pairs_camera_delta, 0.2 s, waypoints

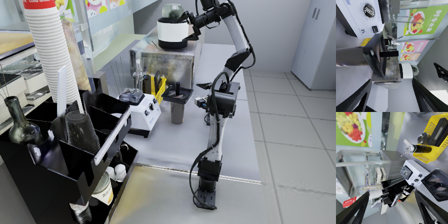R 63 -407 1171, -90 36 26, 44 70 56, 92. L 153 -98 1190, -79 -33 51, 4 -87 -49, 79. Camera 777, 0 -84 -54

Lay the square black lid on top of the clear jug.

R: position x=-4 y=-2 z=+3 rotation rx=-0.9 ry=+0.2 rz=-0.6 | L: position x=+8 y=+6 z=+10 rotation rx=+3.3 ry=+0.3 rz=-3.3 grip=-1
